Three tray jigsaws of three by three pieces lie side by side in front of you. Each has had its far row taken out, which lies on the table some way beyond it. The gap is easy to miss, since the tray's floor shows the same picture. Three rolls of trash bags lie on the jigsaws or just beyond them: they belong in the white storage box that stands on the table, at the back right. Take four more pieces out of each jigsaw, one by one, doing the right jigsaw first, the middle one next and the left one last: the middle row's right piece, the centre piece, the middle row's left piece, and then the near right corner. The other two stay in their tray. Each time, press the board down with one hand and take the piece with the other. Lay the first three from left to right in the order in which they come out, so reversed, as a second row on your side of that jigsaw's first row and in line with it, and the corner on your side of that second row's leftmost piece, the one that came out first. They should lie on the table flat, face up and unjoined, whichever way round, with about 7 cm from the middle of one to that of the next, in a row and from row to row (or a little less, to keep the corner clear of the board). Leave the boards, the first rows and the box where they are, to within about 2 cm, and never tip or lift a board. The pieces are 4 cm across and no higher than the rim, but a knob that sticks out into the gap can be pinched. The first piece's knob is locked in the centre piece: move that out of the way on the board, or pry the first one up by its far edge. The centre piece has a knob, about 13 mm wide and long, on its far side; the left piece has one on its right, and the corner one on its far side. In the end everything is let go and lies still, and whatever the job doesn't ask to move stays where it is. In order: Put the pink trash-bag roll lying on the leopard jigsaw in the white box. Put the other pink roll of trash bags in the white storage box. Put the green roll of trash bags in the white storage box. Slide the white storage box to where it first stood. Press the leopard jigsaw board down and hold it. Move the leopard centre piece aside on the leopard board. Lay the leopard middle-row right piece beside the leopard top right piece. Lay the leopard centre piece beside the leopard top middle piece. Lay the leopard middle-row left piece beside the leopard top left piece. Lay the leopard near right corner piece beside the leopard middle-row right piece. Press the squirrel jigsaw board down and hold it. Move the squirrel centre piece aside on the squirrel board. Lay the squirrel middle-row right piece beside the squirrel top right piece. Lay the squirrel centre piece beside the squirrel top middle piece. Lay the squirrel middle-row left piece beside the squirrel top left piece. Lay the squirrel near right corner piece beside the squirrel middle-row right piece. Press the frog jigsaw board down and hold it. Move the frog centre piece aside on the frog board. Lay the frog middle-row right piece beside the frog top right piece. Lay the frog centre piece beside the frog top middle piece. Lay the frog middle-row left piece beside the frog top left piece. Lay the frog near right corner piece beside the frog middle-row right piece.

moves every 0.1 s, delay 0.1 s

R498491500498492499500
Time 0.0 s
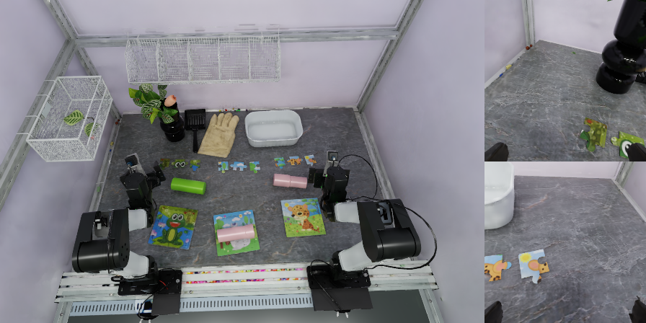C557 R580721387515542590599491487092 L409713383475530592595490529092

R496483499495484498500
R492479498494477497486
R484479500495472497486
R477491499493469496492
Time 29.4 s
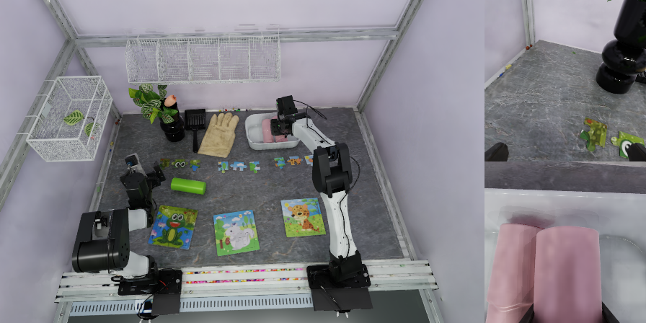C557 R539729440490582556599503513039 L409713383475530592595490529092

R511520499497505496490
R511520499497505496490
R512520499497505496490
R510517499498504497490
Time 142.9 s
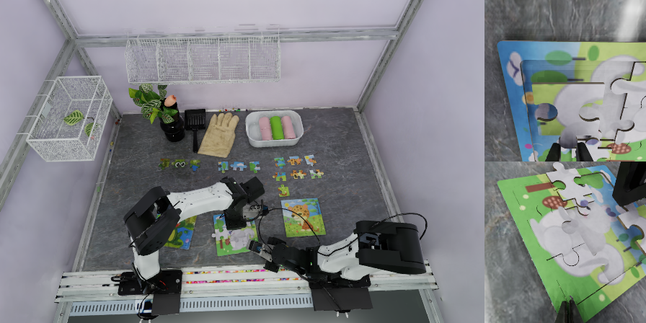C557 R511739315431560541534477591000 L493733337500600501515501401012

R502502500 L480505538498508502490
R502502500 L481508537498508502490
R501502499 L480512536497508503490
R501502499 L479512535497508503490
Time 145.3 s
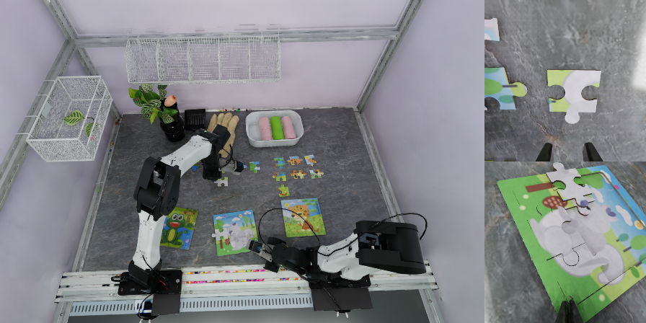C557 R511739315431560541534477591000 L473733381499600502501502400023

R501502499 L507493459498497499500
R501502500 L509499454498497499500
R502502500 L512503457499496499500
R502502499 L513504460500495498500
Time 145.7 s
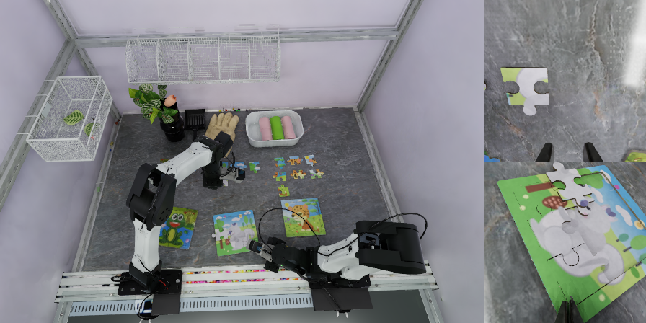C557 R511739315431560541534477591000 L475730368499600500502500400023

R501502499 L513505462501494498500
R501502499 L513504461501494497500
R502502500 L514504461501494497500
R501502499 L513504463501494497500
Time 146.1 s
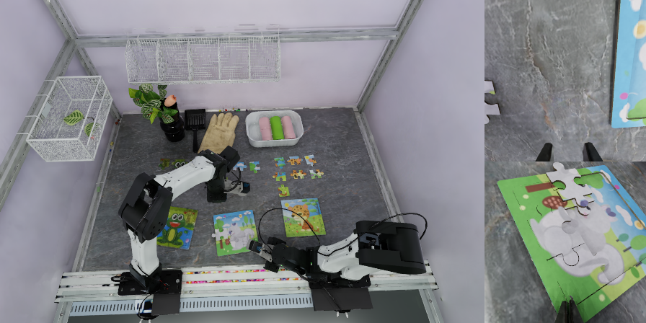C557 R511739315431560541534477591000 L479730355499600501504501400023

R501502499 L513504462500493497500
R501502499 L512505461500493498500
R502502500 L512505462500493498500
R502502500 L511506463500494498500
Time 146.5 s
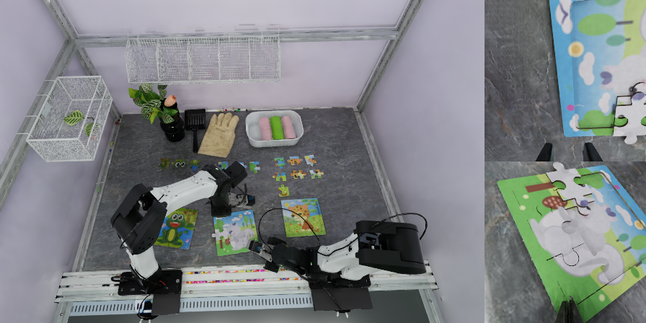C557 R511739315431560541534477591000 L484729342501600502507502400023

R501502499 L509506468500493498500
R501502499 L507506473500494498500
R501502499 L504506482500494499500
R502502500 L503509487500495499500
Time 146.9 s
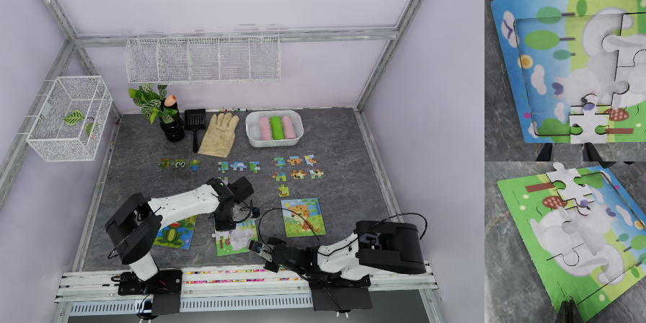C557 R511739315431560541534477591000 L487729332502600502510502401023

R502502500 L502512489500496500500
R501502500 L501514489
R501502499 L500514493
R501502499 L500514497
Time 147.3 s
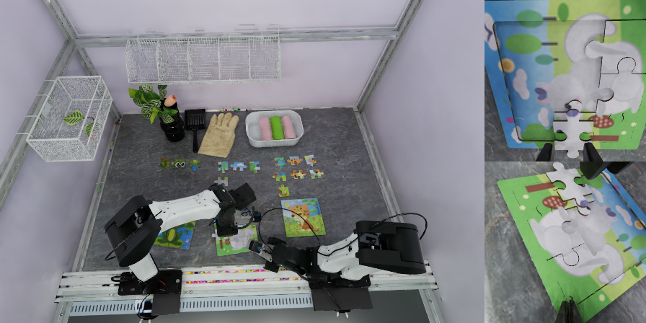C557 R511739315431560541534477591000 L488731328502600502513502401023

R501502499 L499515500
R501502499 L499514500
R501502499 L498515499
R501502499 L498516499
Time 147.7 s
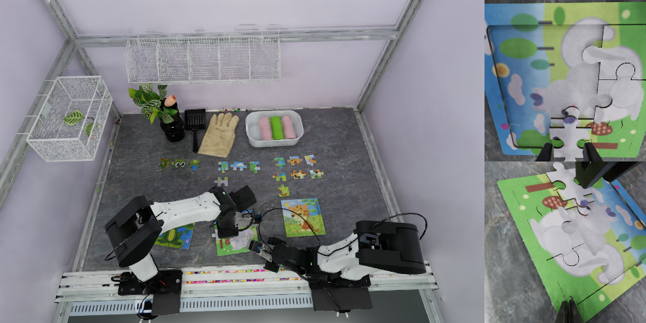C557 R511739315431560541534477591000 L489733328504600503514502401023

R502502500 L497516498
R502502500 L496514498
R502502500 L496513498
R501502499 L495513498
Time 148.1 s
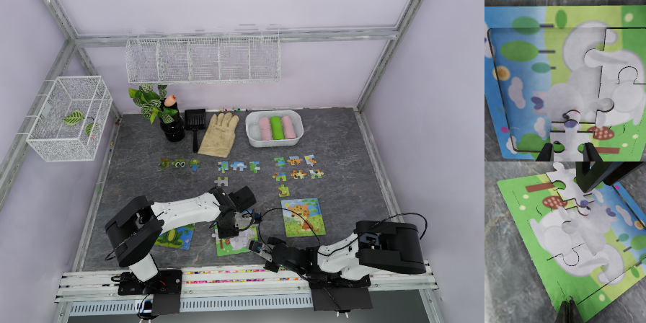C557 R511739315431560541534477591000 L489733328505600504514503401023

R501502499 L495513498
R501502499 L495513498
R501502499 L496511498
R501502499 L498507500
